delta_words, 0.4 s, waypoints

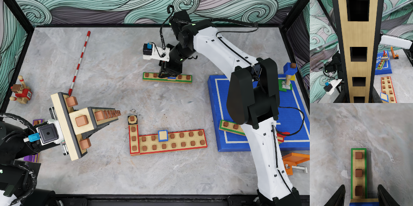R 22 665 476, -50 86 5, 8 -1 100, 51. L -119 436 184, 95 -8 30, 31 42 -85, 31. Camera 717, 0 89 45, 100 0 0

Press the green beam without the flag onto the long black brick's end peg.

R left 12 down 26 near 1 tipnear 1 open 1 L up 1 tipnear 1 close 14
